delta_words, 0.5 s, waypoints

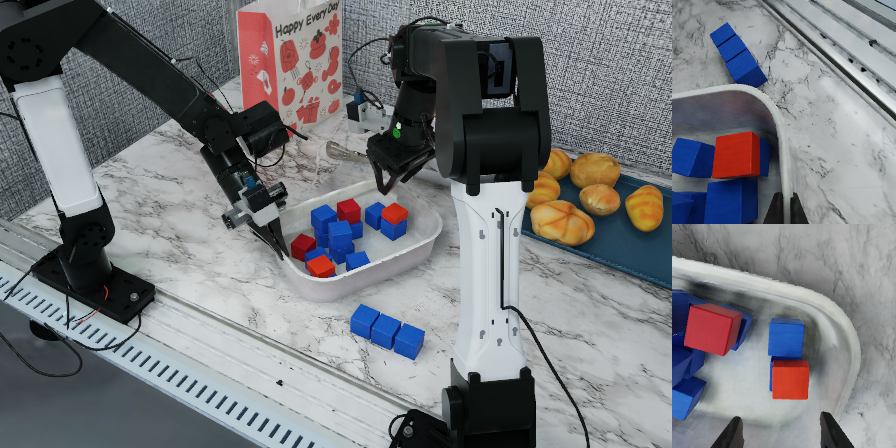R 91 545 763, -15 98 15, 74 1 68, 44. L -80 594 648, 52 63 -58, -84 26 -47, 6. Camera 658, 0 64 77, 100 0 0

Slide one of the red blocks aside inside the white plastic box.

R right 7 down 60 away 3 tipright 1 open 1 L close 5
